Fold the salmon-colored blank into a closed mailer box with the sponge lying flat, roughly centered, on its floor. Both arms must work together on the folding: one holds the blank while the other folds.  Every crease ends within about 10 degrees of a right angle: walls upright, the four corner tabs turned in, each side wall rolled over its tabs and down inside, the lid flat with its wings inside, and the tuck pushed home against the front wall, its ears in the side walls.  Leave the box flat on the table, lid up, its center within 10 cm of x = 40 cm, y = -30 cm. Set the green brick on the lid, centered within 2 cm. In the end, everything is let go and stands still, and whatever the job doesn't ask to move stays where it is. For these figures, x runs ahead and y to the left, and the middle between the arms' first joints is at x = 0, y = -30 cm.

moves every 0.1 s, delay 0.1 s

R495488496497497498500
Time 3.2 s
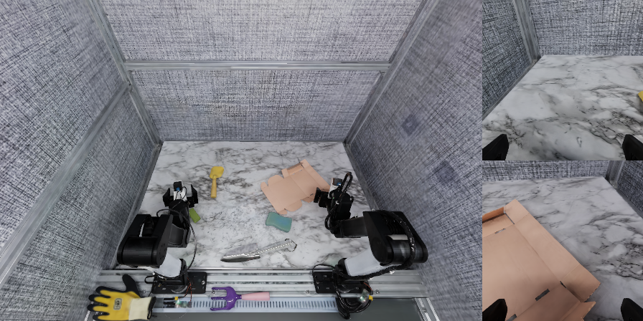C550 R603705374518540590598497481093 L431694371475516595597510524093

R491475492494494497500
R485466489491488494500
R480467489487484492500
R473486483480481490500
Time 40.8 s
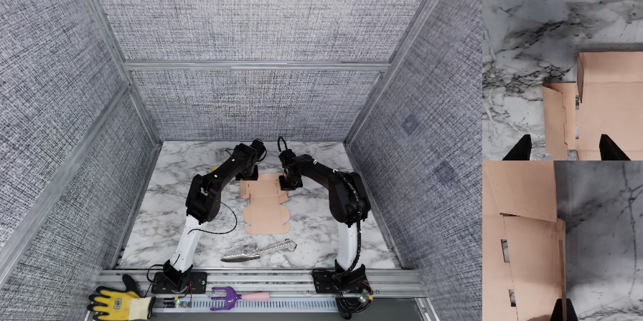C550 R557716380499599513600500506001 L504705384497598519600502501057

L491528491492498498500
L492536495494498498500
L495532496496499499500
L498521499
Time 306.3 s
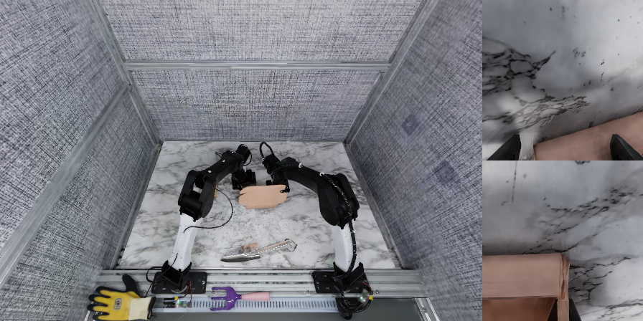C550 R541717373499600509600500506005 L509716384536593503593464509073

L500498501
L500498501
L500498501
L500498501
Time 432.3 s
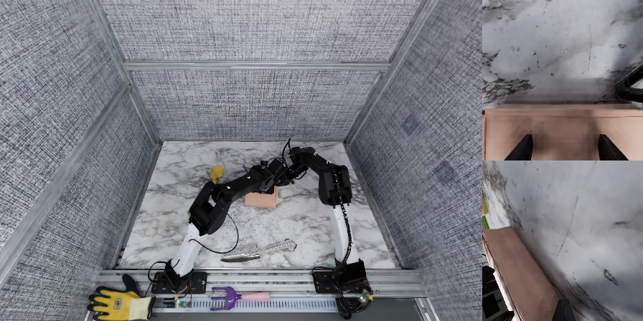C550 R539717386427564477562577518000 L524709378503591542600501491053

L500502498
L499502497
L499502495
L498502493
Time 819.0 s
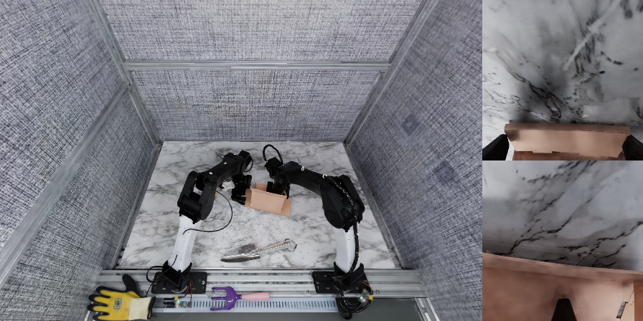C550 R539718369489599506597512481000 L505717372525596491526503597092

R505513492496500498500 L496494500
R505513492496500498500 L496494500
R505512492496500498500 L496494500
R505512492496500498500 L497494500
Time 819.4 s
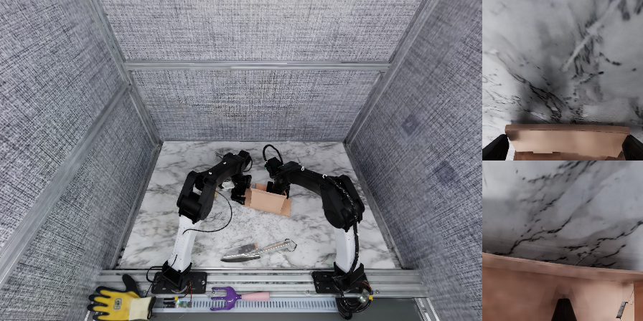C550 R539718369489599506597512481000 L505717372526596491526502596092

R505512492496500498500 L497497500
R505513492496500498500
R505513492496500498500 L501501502
R505512492496500498500 L502500502
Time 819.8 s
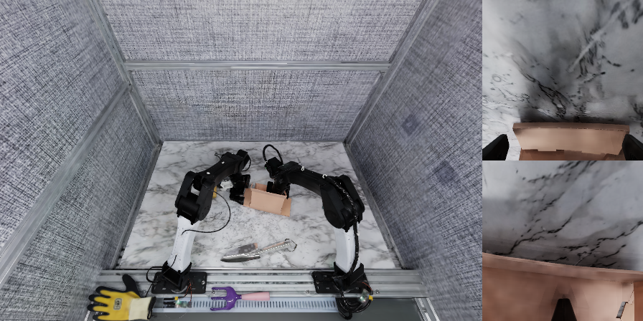C550 R539718369489599506597512481000 L504716371526596491526502596092

R505512492496500498500 L502500503
R505512492496500498500 L502500503
R505512492496500498500 L502500503
R505512492496500498500 L502500503
R505512492496500498500 L502500503
R505512492496500498500 L502500503
R505512492496500498500 L501500502
R505512492496500498500 L501500502
R505512492496500498500
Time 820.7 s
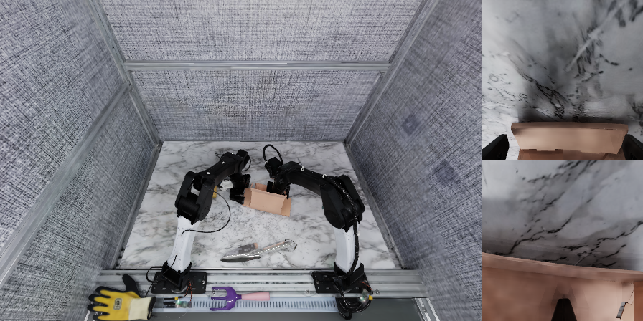C550 R539718369489599506597512481000 L504716372527596491526502596092

R505512492496500498500
R505512492496500498500
R505512492496500498500 L505500500499500504500
R505512492496500498500 L508500499499500507500
R505513492496500498500 L507503497498500509500
R505513492496500498500 L504513491496499509500
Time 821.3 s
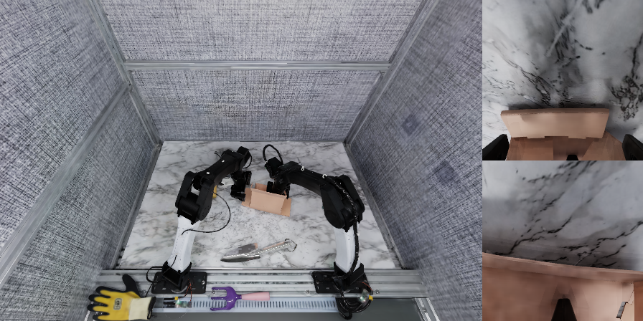C550 R539718369489599506597512481000 L507711375527596496527497596092

R505512492496500498500 L502519486494499508500
R505512492496500498500 L499519489494498507500
R505513492496500498500 L499518491495498506500
R505513492496500498500 L498518492496498506500
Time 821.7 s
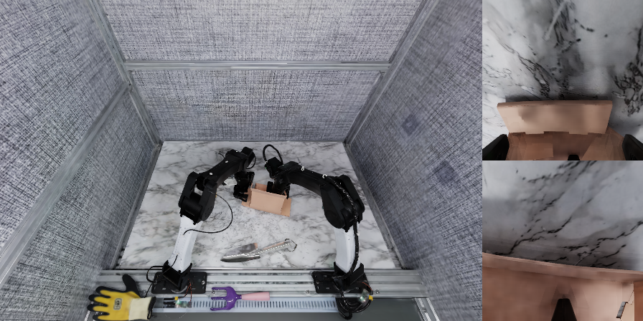C550 R539718369489599506597512481000 L508713373524597494527500596092

R505513492496500498500 L498518492497499505500
R505512492496500498500 L498517493498499505500
R505513492496500498500 L498518493498499504500
R505513492496500498500 L498518493499499504500
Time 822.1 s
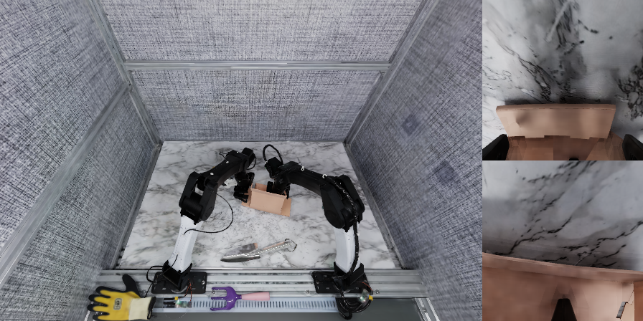C550 R539718369489599506597512481000 L508714373524597494527500596092

R505512492496500498500 L498516493499499504500
R505512492496500498500 L498513494499499504500
R505512492496500498500 L499510495499499503500
R505513492496500498500 L499509495499499503500
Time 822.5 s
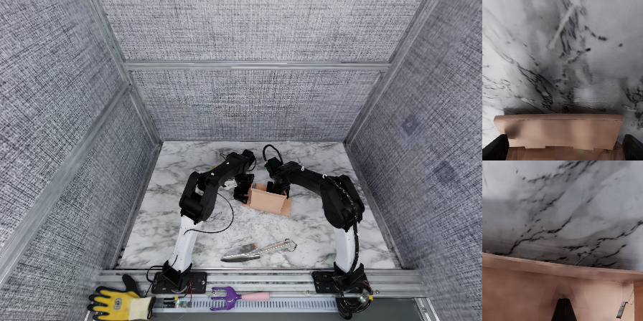C550 R539718369489599506597512481000 L508716373523597494527499596092

R505512492496500498500 L498509494499499504500
R505513492495500498500 L498507494499499503500
R505513492495500498500 L499505496
R505512492496500498500 L498503498
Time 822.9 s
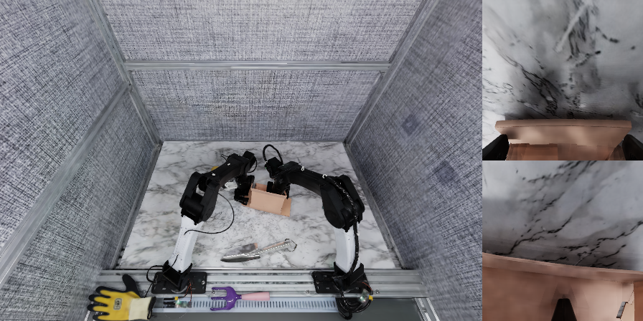C550 R539718369489599506597512481000 L508718371521598493526501597092

R505512492496500498500
R505512492496500498500
R505512492496500498500
R505512492496500498500
R505512492496500498500
R505512492496500498500
R505513492495500498500
R505512492496500498500
R505512492496500498500 L499499501
R505512492496500498500 L498499501
R505512492496500498500 L498499501
R505512492496500498500 L497499500
R505513492496500498500 L497499500
R505512492496500498500 L497499500
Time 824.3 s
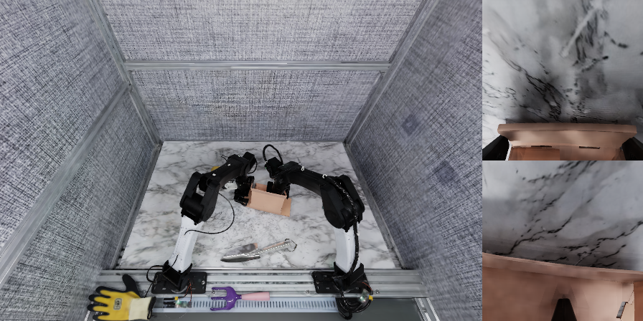C550 R539718369489599506597512481000 L508718371521598494526501597092

R505512492496500498500 L497499500
R505512492496500498500 L497499500
R505512492496500498500 L497498500
R505513492496500498500 L497498500
R505512492496500498500 L497498500
R505512492496500498500 L497498500
R505512492496500498500 L498498500
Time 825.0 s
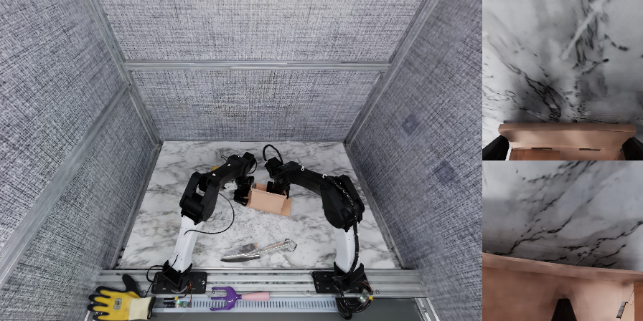C550 R539718369489599506597512481000 L507719371521598494526501597092

R505513492496500498500
R505513492496500498500
R505512492496500498500
R505512492496500498500
R505513492495500498500
R505513492496500498500
R505512492496500498500
R505512492496500498500
R505512492496500498500
R505512492496500498500
R505512492496500498500
R505512492496500498500 L500499499500500500494
R505512492496500498500 L501499500500500500494
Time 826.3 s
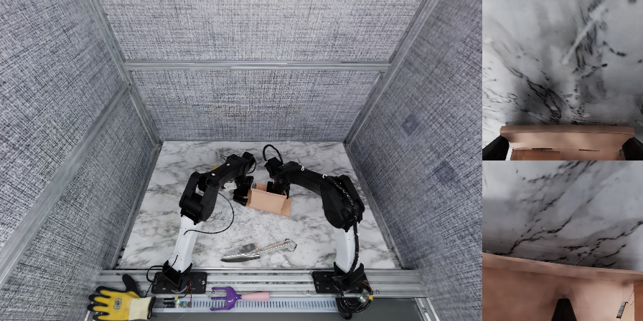C550 R539718369489599506597512481000 L507718371521598494526501597091

R505512492496500498500
R505512492496500498500
R505512492496500498500
R505513492496500498500 L500500499499500500506
R505513492496500498500
R505513492496500498500
R505513492496500498500
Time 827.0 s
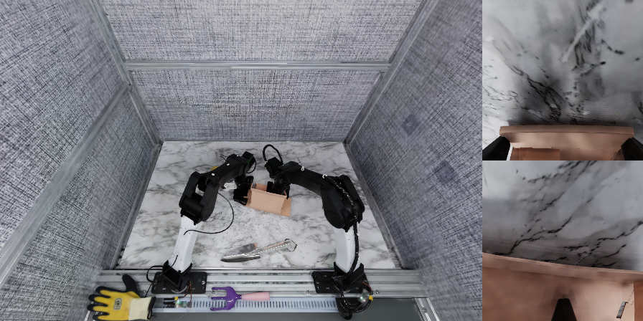C550 R539718369489599506597512481000 L507718371521598494526501597091

R505512492496500498500
R505513492496500498500
R505512492496500498500
R505512492496500498500
R505513492496500498500
R505513492496500498500
R505512492496500498500
R505512492496500498500
R505513492496500498500
R505512492496500498500
R505512492496500498500
R505513492496500498500 L499499500499500498500
R505513492496500498500 L498497500499500497500
R505513492496500498500 L497496500498500495500
R505513492496500498500 L496495500498500494500
R505512492496500498500 L495494501498500494500
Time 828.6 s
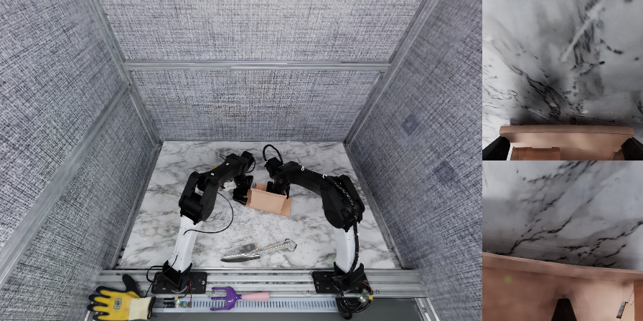C550 R538718369489599506597512481000 L507717372524597492526501597091

R505513492495500497500 L493494501499500495500
R505513492495500497500 L494495500500500497500
R505513492495500497500 L494496500
R505513492495500497500 L493497500
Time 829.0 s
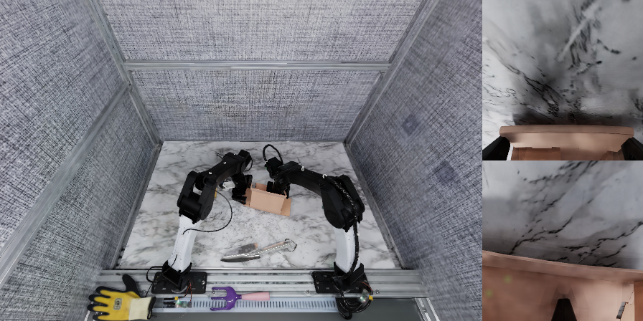C550 R538718369489599506597512481000 L507716372529595490527502596091

R505513492495500497500 L493499500
R505513492495500497500 L493499500
R505513492495500497500 L493499500
R505513492495500497500 L494499500
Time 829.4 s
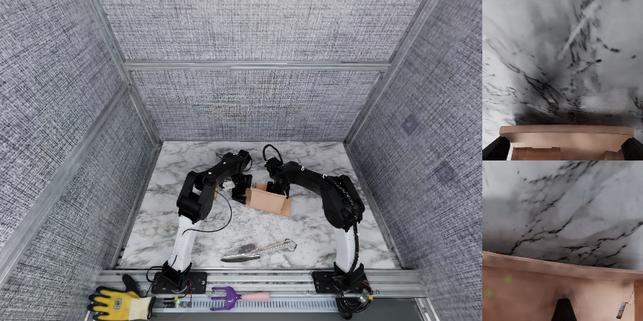C550 R538718369489599506597512481000 L507716372530595491527501596091

R505513492495500497500 L494500500
R505513492495500497500 L494500500
R505512492495500497500 L495500500
R506513492495500497500 L495500500
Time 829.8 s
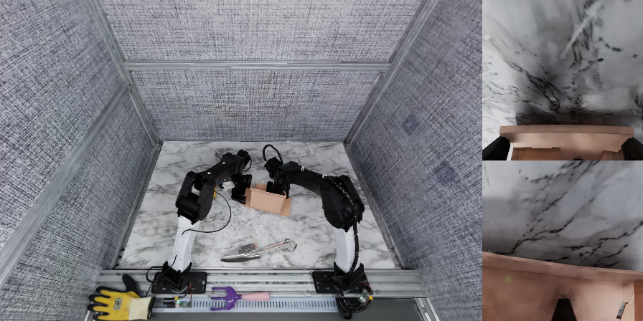C550 R538718369489599506597512481000 L506716371531595491526501596091

R506513492495500497500 L496501500
R506513492495500497500 L496501500
R506512492495500497500 L496501500
R507513492495500497500 L496501500
R507513492495500497500 L496501500
R507513492495500497500 L497501500
R507513492495500497500 L497501500
R508513492496500496500 L498501500
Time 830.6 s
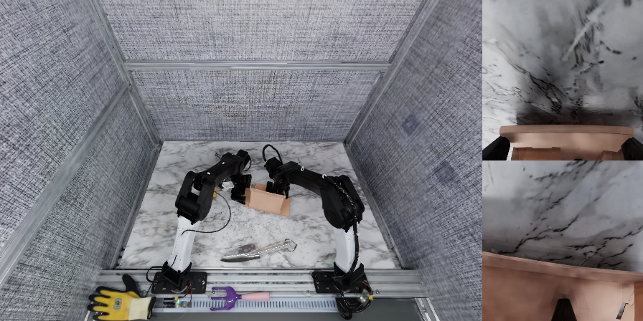C550 R538718369488599506597513481000 L506716371530595491526501596091

R509513492495500496500
R509513492495500496500
R509513492495501496500
R509513492495501496500
R509513492495500496500 L500499500498499496500
R509512492496500496500 L501497500497499493500
R510513492496500496500 L503495499496499489500
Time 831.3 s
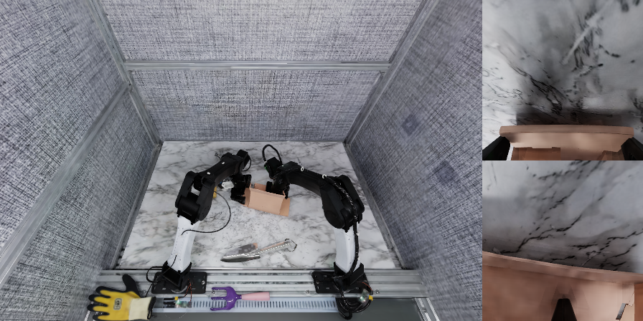C550 R537718369487599506597514481000 L505716372530595491527501596091

R510513492495501495500 L504493499496499487500
R511513492495501495500 L507492498496499485500
R512513492495501495500 L509491498495499485500
R513513492495501495500 L510490498495499484500
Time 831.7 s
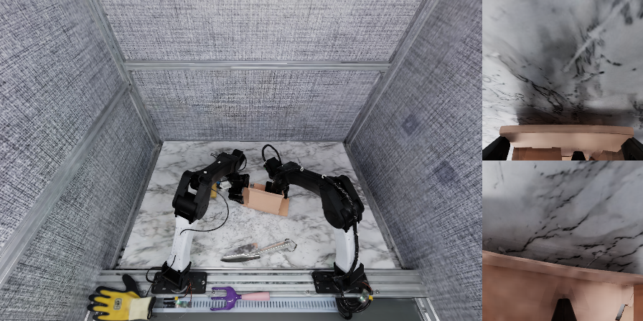C550 R536718369486599506597515482000 L504715371539591488527501596091

R513513492495501494500 L512490498495499483500
R513513492495501494500 L512491498496499486500
R513513492495501494500 L511492498497499490500
R514513492495501494500 L511493499498499492500
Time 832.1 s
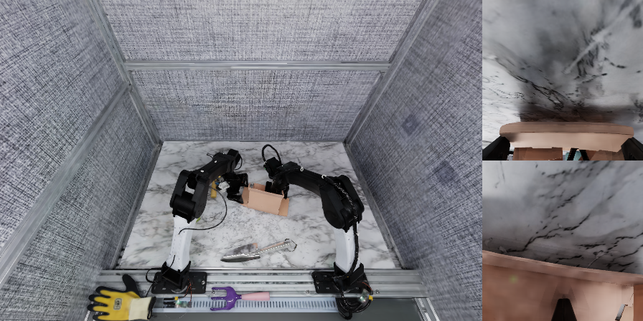C550 R536718369486599506597515482000 L504714371546587486527501596091

R514513492495501494500 L511493499498499493500
R514513492495501494500 L511493499498499493500
R514513492495501494500 L511493499498499494500
R513513492495501494500 L511493499498499494500
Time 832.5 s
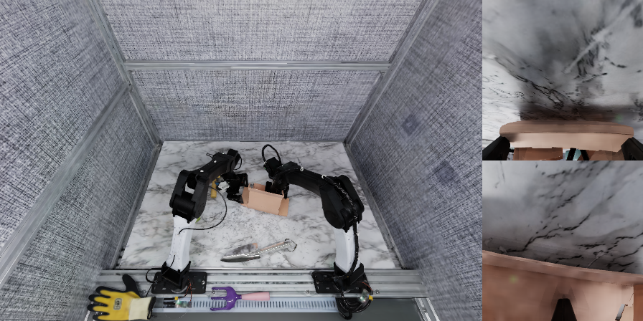C550 R536718369486599506597515482000 L504714371547587485527501596091

R514513492495501494500 L511494499499499494500
R514513492495501494500 L510494499499499495500
R514513492495501494500 L509496499499499496500
R513513492495501494500 L508498500499499497500
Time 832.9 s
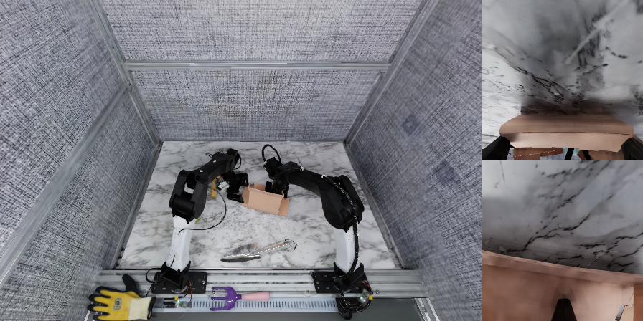C550 R536718368486599506597515482000 L505712371550586485527501596091

R513513492495501494500 L507500500
R514513492495501494500 L506500500
R514513492495501494500 L505501501
R514513492495501494500 L504501502
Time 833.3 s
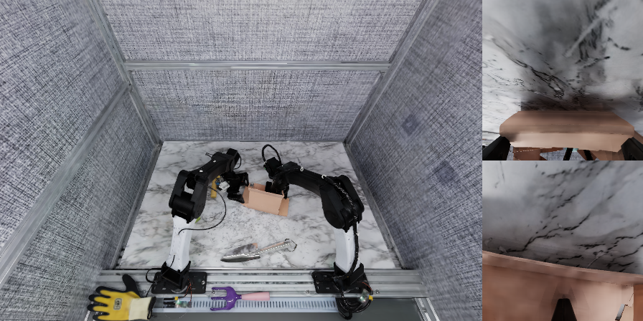C550 R536718368486599506597515482000 L506712371551585485527501596091

R514513492495501494500 L502502502
R514513492495501494500 L501502502
R513513492495501494500 L501502503
R513513492495501494500 L501503503
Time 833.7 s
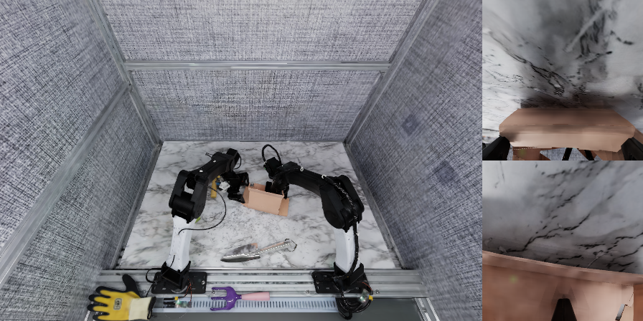C550 R536718369486599506597515482000 L506712371552584484527502596091

R514513492495501494500 L500503503
R514513492495501495500 L500502503
R513513492495501495500 L500503503
R513513491495501495500 L500502502
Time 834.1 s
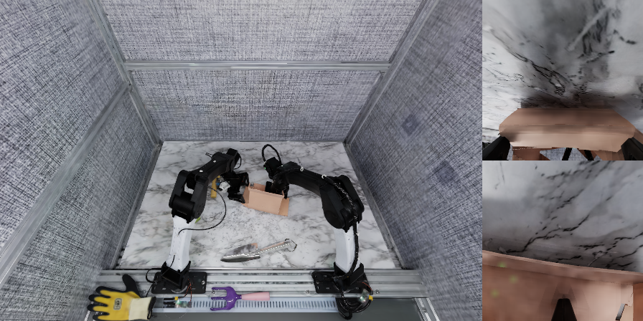C550 R536718369486599507597515482000 L506712371552584484526502597091

R512513491495501495500 L500503502
R513513491495501495500 L499503502
R513513491495501495500 L499502502
R513513491495501495500 L499502502
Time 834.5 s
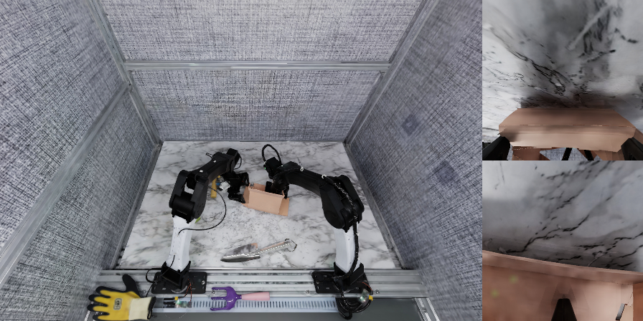C550 R536718369486599507597515482000 L506712371552584484526502597091

R513513491495501495500 L499502502
R513513491495501495500 L499502502501500501514
R514513491495501495500 L499502502
R515513491495501495500 L498503501502501505500
R516513491495501495500 L497504500505504510500
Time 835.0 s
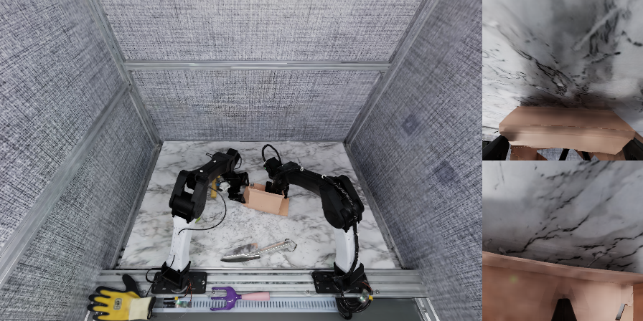C550 R536718369486599507597515482000 L506712371551584484522505598092

R516513490495501495500 L497506500507505515500
R516513490495500495500 L496508501508505518500
R516513490495500495500 L494509502508505520500
R516513490495500495500 L491510502507505521500
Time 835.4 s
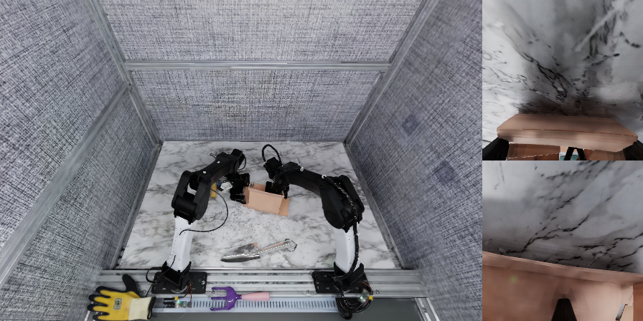C550 R536718369486599507597515482000 L507714371539591488522503598092

R516513490495500495500 L490510502507505521500
R516513490494500495500 L489510502507504521500
R516513490494500494500 L489509502506504518500
R516513490494500494500 L490508502505504516500
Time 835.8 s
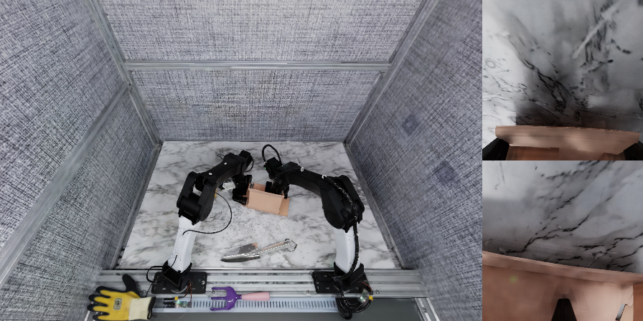C550 R536718369486599507597515482000 L506717371522597493522502598093

R516513490494500495500 L491505503504505511500
R516513490494500495500 L493503503503505508500
R516513490494500494500 L494501502502505505500
R516513490494500494500 L494500502502505504500
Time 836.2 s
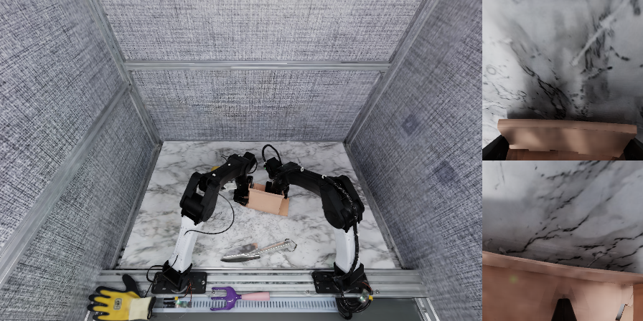C550 R536718369486599507597515482000 L506718371516599494521502598093

R516513490494500494500 L494500502502506504500
R516513490494500494500 L494500502502506503500
R516513490494500494500 L495500502502506503500
R516513490494500494500 L496500501502505502500
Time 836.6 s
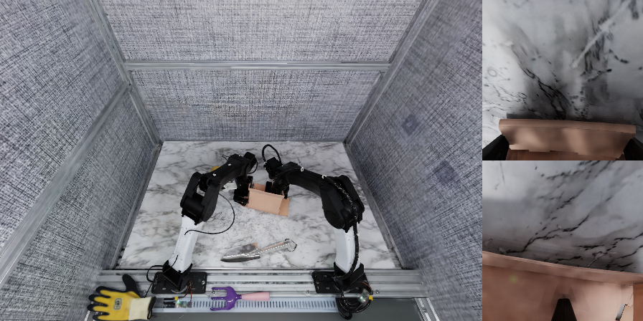C550 R536718369486599507597515482000 L505718371514599495522502597093

R516513490494500494500 L497499501501504502500
R516513490494500494500 L498499500
R516513490494500494500
R516513490494500494500
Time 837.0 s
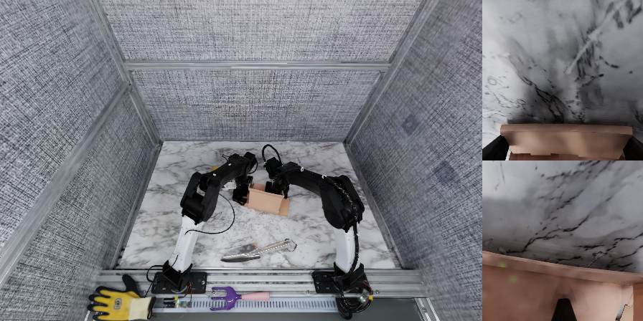C550 R536718369486599507597515482000 L504718372512599495526501597093

R516513490494500494500
R516513490494500494500
R516513490494500494500
R500500500500500500500 L500500500
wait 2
R503500501
R503503501 L502500499499500498500
R504506501 L504500499499500495500
R504509500 L506500498498500493500
R505511500 L508500497498500492500
R505511500 L508500497498500491500
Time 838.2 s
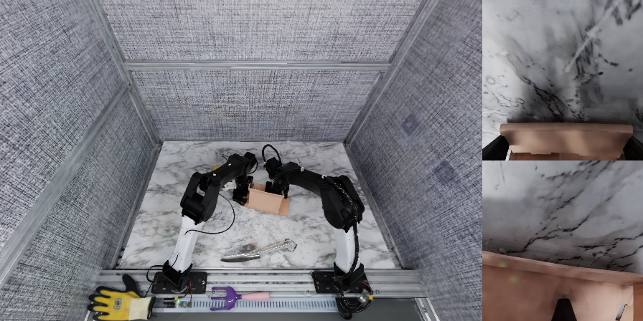C550 R536718369486599507597515482000 L505718371514599495526502596093

R505511500 L507501497498500491500
R505511500 L507499497498500492500
R505511500 L507498497498500492500
R504511500 L507499496498500493500
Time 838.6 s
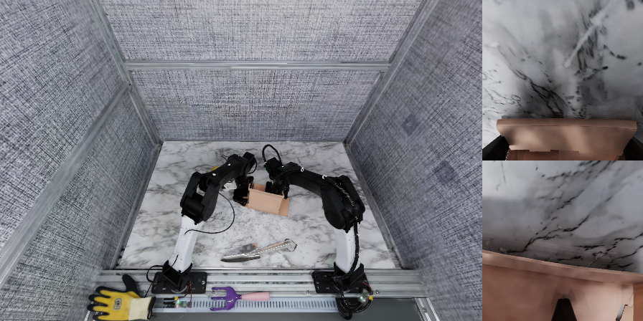C550 R536718369486599508597516482000 L506719371518598493526502596093

R504511500 L507499496499500494500
R504511500 L507499496499500494500
R505511500 L507499496499500495500
R505511500 L506499496499500495500
R504511500 L507499496499500495500
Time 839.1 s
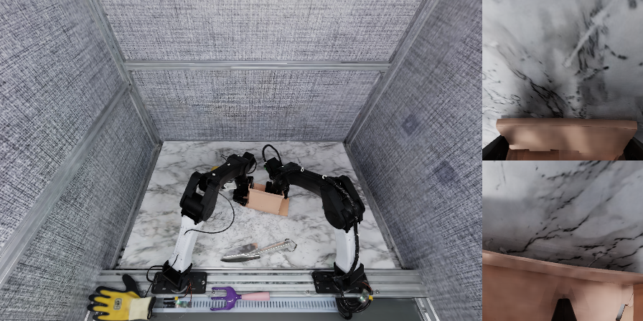C550 R536718369486599508597516482000 L506719371519598493526502597093

R504511500 L506499497499500495500
R504511500 L504499498499500496500
R505511500 L503499498
R505511500 L502499499
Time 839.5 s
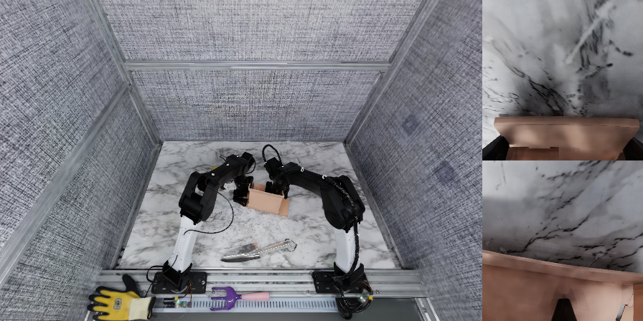C550 R536718369486599508597516482000 L507719371524597492526501597093

R505511500
R504511500
R504511500 L497499500
R504511500 L497499500
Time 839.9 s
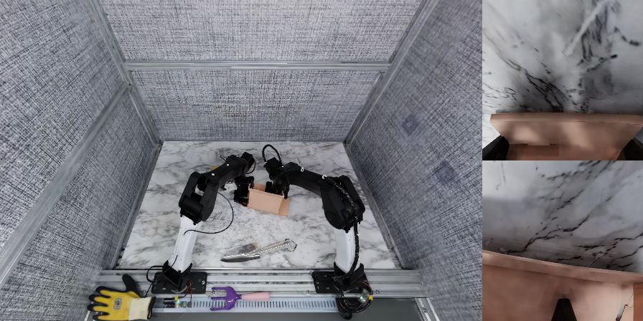C550 R536718369486599508597516482000 L508719370525596492526501597093

R505511500 L497499501
R504511500 L497499501
R505511500 L497499501
R504511500 L497499501
R504511500 L498498501
R504511500 L500496500500500501500
R505511500 L500494500500500499500
R505511500 L499492500
R504511500 L498490500499500498500
R504511500 L497488500499500497500
R504511500 L497486500499500496500
R505511500 L496484501499500496500
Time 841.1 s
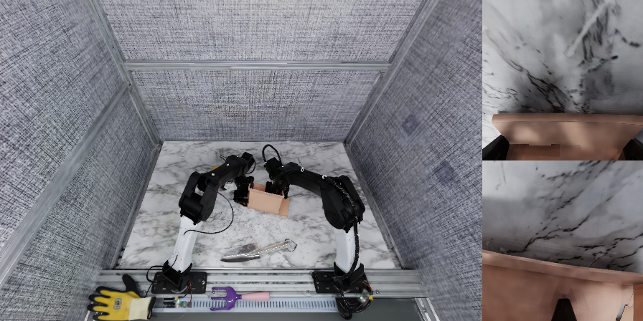C550 R536718369486599508597516482000 L508718370525596492526502596093

R505511500 L495483501499500495500
R504511500 L494482501499500494500
R504511500 L496484501499500495500
R504511500 L499487500499500495500
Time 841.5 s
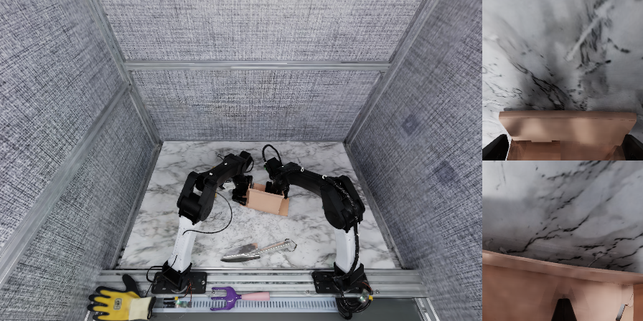C550 R536718369486599508597516482000 L506716371527596491526501597093

R505511500 L500490499499500496500
R505511500 L501490499499500496500
R505511500 L501491500499500497500
R504511500 L501491500499500497500
